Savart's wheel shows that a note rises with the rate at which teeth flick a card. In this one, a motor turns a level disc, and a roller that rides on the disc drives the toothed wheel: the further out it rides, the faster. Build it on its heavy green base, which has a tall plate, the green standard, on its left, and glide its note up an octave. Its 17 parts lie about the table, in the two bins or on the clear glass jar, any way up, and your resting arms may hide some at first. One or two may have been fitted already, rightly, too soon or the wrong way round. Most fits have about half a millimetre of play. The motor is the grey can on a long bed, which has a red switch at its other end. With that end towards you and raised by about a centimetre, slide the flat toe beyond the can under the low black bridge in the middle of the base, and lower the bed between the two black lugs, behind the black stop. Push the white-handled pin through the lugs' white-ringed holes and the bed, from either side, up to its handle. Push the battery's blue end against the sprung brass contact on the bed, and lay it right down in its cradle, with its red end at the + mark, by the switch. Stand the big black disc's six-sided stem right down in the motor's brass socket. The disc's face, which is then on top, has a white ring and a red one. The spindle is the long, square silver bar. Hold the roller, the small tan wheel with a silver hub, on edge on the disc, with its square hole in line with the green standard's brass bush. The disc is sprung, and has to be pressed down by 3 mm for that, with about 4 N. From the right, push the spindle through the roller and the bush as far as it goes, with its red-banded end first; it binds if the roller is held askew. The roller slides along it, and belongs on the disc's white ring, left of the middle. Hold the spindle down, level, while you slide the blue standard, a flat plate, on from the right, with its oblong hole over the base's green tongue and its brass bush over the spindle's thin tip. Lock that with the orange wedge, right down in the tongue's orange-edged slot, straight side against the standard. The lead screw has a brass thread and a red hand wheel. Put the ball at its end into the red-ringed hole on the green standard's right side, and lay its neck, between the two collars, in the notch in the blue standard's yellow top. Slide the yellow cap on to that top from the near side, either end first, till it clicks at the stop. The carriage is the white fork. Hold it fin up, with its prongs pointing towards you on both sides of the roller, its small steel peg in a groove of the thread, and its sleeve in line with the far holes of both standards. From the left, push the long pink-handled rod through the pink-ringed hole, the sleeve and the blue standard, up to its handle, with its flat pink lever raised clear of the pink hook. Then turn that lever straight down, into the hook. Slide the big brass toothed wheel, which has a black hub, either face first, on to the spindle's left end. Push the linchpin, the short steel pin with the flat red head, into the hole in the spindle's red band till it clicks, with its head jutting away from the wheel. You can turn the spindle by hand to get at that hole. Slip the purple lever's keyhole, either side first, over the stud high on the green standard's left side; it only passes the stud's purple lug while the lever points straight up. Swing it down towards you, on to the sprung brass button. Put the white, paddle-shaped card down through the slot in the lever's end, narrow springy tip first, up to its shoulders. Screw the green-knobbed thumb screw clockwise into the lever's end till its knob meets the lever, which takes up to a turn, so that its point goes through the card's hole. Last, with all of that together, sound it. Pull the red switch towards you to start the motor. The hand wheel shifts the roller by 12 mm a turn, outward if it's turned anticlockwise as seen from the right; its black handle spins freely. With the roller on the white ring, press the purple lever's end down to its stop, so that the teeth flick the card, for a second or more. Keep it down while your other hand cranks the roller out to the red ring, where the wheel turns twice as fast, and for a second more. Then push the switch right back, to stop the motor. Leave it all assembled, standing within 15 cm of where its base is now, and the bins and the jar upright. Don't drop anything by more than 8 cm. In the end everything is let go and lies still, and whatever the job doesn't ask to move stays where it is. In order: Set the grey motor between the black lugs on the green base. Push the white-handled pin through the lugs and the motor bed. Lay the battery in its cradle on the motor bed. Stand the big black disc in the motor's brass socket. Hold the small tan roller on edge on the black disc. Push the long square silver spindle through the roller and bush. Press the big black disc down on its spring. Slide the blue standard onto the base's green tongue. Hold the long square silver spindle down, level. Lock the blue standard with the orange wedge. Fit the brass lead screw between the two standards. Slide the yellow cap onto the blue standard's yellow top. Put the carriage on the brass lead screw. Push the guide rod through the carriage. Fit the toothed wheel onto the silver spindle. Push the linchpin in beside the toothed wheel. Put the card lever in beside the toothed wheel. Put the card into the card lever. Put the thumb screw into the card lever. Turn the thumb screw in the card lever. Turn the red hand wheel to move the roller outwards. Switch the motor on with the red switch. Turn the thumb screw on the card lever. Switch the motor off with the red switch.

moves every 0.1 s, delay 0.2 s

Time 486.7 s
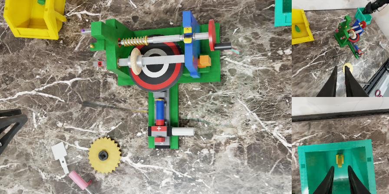C571 R524656325509589544599496487033 L398626254551572548583474451018

R500517507
R500520507
R501522507
R501522507
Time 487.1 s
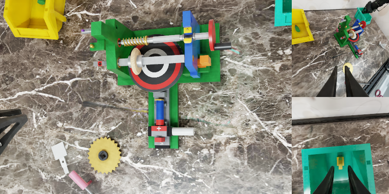C571 R523656326509588547599497488033 L398626254551572548583474451018

R501522505
R500520504
R500518504
R500518503
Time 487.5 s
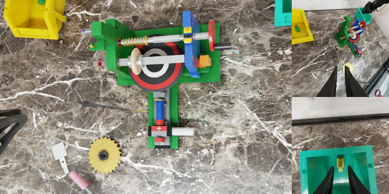C571 R524657327509588547599497488033 L398626254551572548583474451018

R500519503
R500518502497499500500
R501512501
R501504500
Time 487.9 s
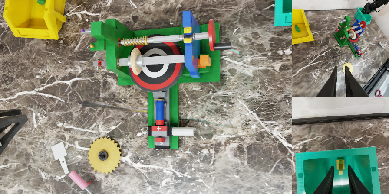C571 R523659328508588546599497488033 L398626254551572548583474451018

R501498498
R500496498
R499496498
R499496499
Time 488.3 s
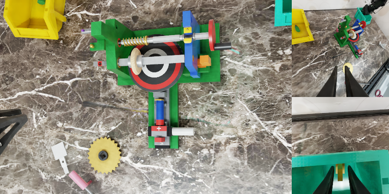C571 R524662328508589545599497489033 L398626254551572548583474451018

R500496500
R499496500
R499495501
R499495501
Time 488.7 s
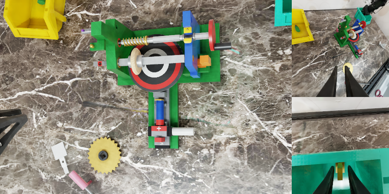C571 R524662328508589544599497489033 L398626254551572548583474451018

R499496501
R499497501
R499498500
R500498500
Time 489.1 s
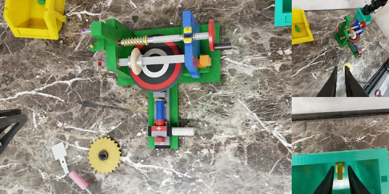C571 R524662328508589544599497489033 L398626254551572548583474451018

hold
R499498500
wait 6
R500498500501500500467
R501499500501500500467
R501498500501500500485
R500498501500500500491
R500498501500500500491
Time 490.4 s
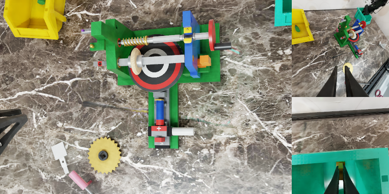C571 R524662328508589544599497489010 L398626254551572548583474451018

R500498501500500500491
hold
hold
hold
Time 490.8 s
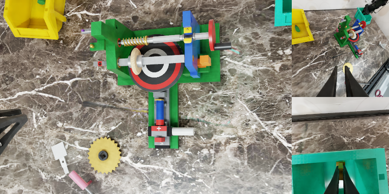C571 R524661328508589545599497489010 L398626254551572548583474451018

R500503500
R500505499
R500506499
R500508499
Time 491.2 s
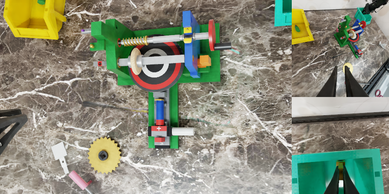C571 R524659329508588546599497489010 L398626254551572548583474451018

R500508499
R500508499
R500509500
R500509499
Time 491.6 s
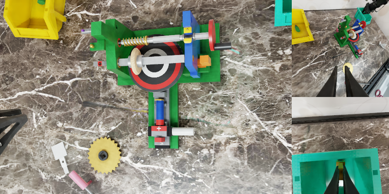C571 R524659328508589546599497489010 L398626254551572548583474451018

R500508499
R500505500
R500503500
R500503500
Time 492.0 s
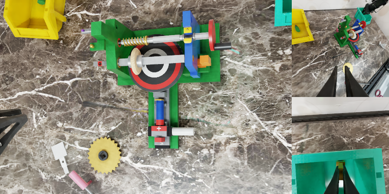C571 R524660328508589545599497489010 L398626254551572548583474451018

hold
hold
hold
R500485496503500500491
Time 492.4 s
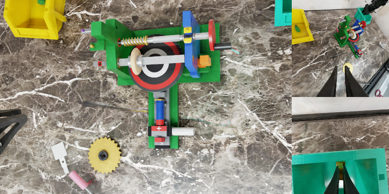C571 R524661328508589544599497489010 L398626254551572548583474451018

R500472491504500500491
R500455486506500500491
R500442483507500499491
R499429486511500499491
R500422489513501500491
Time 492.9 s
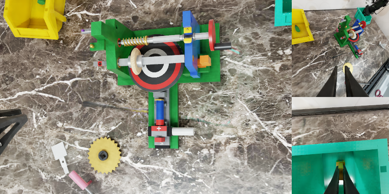C571 R524661324508590543599496489010 L398626254551572548583474451018

R489425485511503501491
R479434480508505501491
R468447475505503501491
R462457472
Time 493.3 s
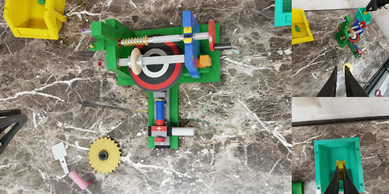C571 R523644321508586550599498488010 L398626254551572548583474451018

R467463475501500500491
R471464475501500499491
R473464475502500499491
R475460476503500500491
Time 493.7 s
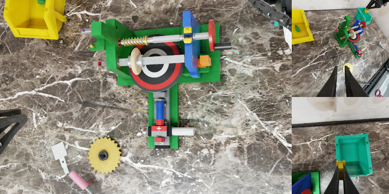C571 R510637315506586550599499490010 L398626254551572548583474451018

R471457474504499500491
R470460471503499501491
R473465472
R472469469502500501491
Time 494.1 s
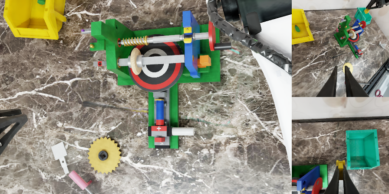C571 R499633310504587549600499493010 L398626254551572548583474451018

R473473467501500501491
R476476468
R476479467500501501491
R476481465500501501491
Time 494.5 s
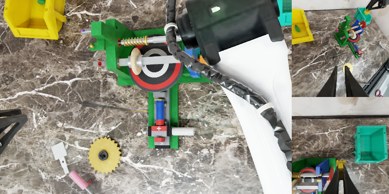C571 R488629303501588548600500497010 L398626254551572548583474451018

R479483467499502501491
R479486465499502501491
R480489465499503501491
R485491466500504500491
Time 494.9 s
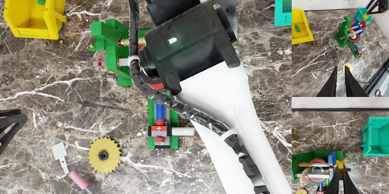C571 R477629294499589545600501499010 L398626254551572548583474451018

R489492471502503498491
R494491477504503497491
R498490483505502497491
R499488487506502498491
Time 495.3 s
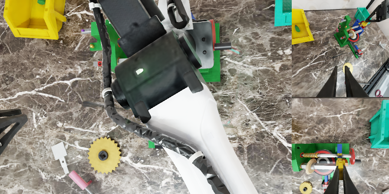C571 R469634284501592540600499499010 L398626254551572548583474451018

R501484492507502499491
R503483496507502500491
R503484499507502500491
R504486500506502501491
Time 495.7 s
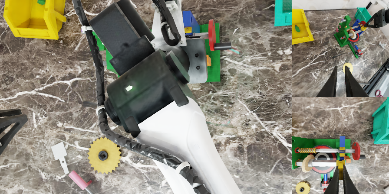C571 R468637281503592540600497500010 L398626254551572548583474451018

R504487499506502501491
R503488499506502501491
R503490499505502500491
R503490499504502500491
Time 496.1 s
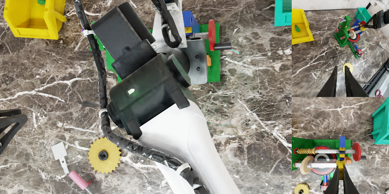C571 R468638281503591541600497499010 L398626254551572548583474451018

R504490498504501499491
R504490497503501499491
R504490497503501499491
R504490497
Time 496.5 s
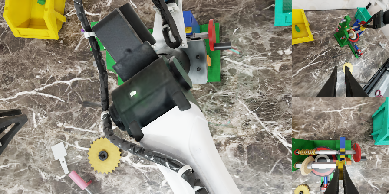C571 R468638281503590543600498498010 L398626254551572548583474451018

R504490497
R504490497
R504491497
R502492498
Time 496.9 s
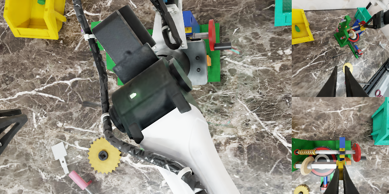C571 R468638281503590544600497498010 L398626254551572548583474451018

R501494498
R500496499
hold
hold
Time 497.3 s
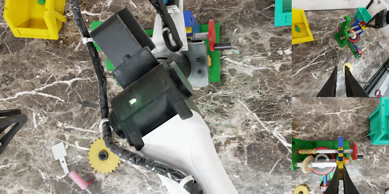C571 R469636281504589545600497497010 L398626254551572548583474451018

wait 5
R499502502
R499505503
R499505503499500500491
R499506506
R499507508
R499507508
R499508507
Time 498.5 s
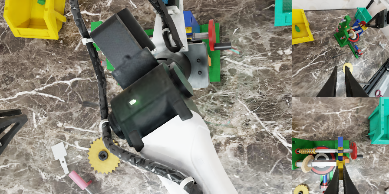C571 R469636280504589545600496497010 L398626254551572548583474451018

R499510506
R499511505
R499511505
R499511504
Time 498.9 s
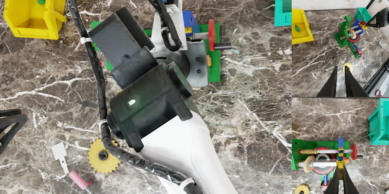C571 R468635281504589546600497497010 L398626254551572548583474451018

R499508503
R499503503
R500499503
hold
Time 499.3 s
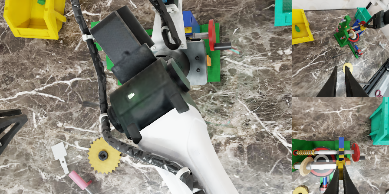C571 R468638282505590544600496498010 L398626254551572548583474451018

hold
hold
hold
hold
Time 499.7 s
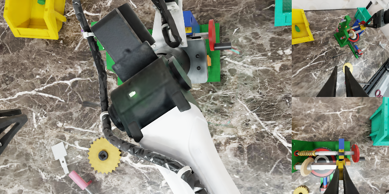C571 R468637282504590544600497498010 L398626254551572548583474451018

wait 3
R502502499
R503503499
R503503499
R503504498
R503504497
R503504496
R503505496
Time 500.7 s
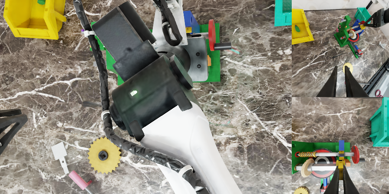C571 R468637283504589545600497498010 L398626254551572548583474451018

R502503497
R502501497
R502501497
R502501497
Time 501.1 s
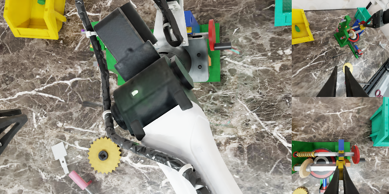C571 R468638283504589545600497498010 L398626254551572548583474451018

R502501497
R501501497
R502501498
R502501498
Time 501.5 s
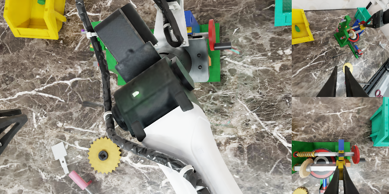C571 R468638283504589545600497498010 L398626254551572548583474451018

R501501498
R501501498
R501501498
R501501498
R501500498
R501500498
hold
hold
hold
R502500499
R502500499
R502500499
R502500499
R502500499
R502500499
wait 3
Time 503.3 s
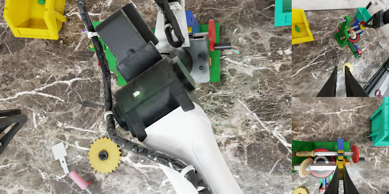C571 R469638282504590544600497498010 L398626254551572548583474451018

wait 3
R499500503
R499500505
R499500506
R499499508
R498499509
R498499511
R495499514
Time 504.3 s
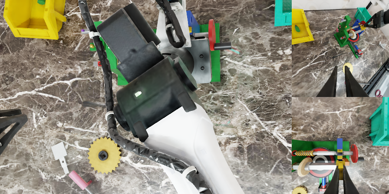C571 R470638282504590543600496498010 L398626254551572548583474451018

R492499516
R492499515
R491500514502500502491
R491500513503500502491
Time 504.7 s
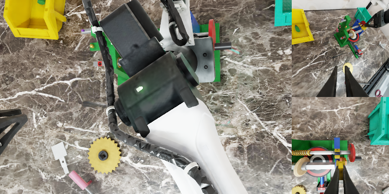C571 R471638282506591542600495498010 L398626254551572548583474451018

R491499513503500502491
R491500513503500502491
R492500513503500503491
R493500511503500502491
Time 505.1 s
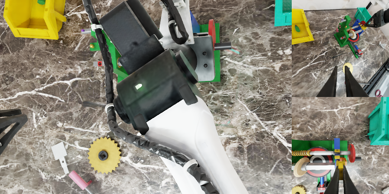C571 R471638282506591541600494498010 L398626254551572548583474451018

R494500508502500502491
R495500507502500502491
R495499507503500502491
R495500507503501502491
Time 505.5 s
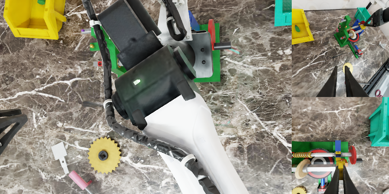C571 R470638284506591541600495498010 L398626254551572548583474451018

R495499507503500502491
R495499507503500502491
R496500506503500502491
R496499506503500502491
R496500506503500502491
R496500506503500502491
R496500506503500502491
R496500506503500502491
R496500506503500502491
R496500506503500502491
R496500506503500502491
R496500506503500502491
R496500506503500502491
R496499504503500502491
R496498502503500502491
R496498500504500502491
R497498498504500502491
R495498498504500502491
R494498498503501502491
